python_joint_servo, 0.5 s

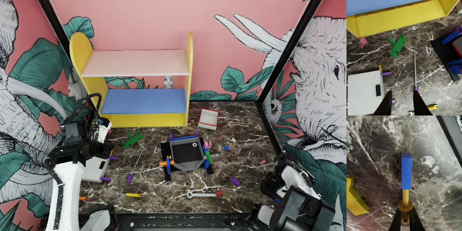R joints -34 69 32 -53 -1 97, 131 -389 28, -1 1 -100, -76 65 1, 10. L joints 13 58 64 -62 19 24, 258 306 240, 59 -20 -78, -29 -96 3, 28. Camera -112 36 878, 64 0 -77, -1 -100 0
right.servo_j([-0.597, 1.197, 0.560, -0.927, -0.023, 1.690])
right.gripper.move(0.010)
left.servo_j([0.234, 1.014, 1.117, -1.075, 0.328, 0.415])
left.gripper.move(0.028)

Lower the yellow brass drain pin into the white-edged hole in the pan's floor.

right.servo_j([-0.518, 1.130, 0.650, -0.987, -0.102, 1.519])
right.gripper.move(0.000)
left.servo_j([0.062, 1.246, 1.406, -1.231, 0.470, 0.583])
left.gripper.move(0.027)
